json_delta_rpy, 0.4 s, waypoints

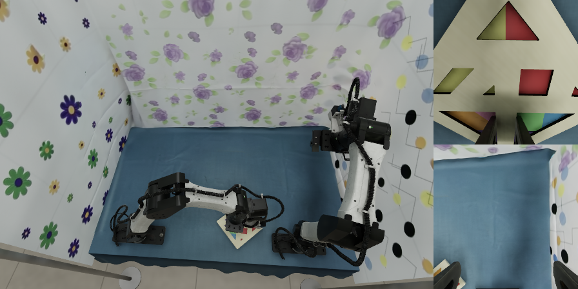R 269 -357 314, 45 0 -89, -2 -100 -1, 94. L 64 -62 17, 0 1 -100, -100 9 0, 19. Camera -185 -10 967, 55 4 -83, 6 -100 0

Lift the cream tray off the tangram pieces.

{"right": {"position": {"x": -0.1, "y": 0.1, "z": 0.1}}, "left": {"position": {"x": -3.0, "y": 0.1, "z": 0.0}, "rotation": {"roll": 0.0, "pitch": 0.0, "yaw": -2.2}, "grip": 0.18}}
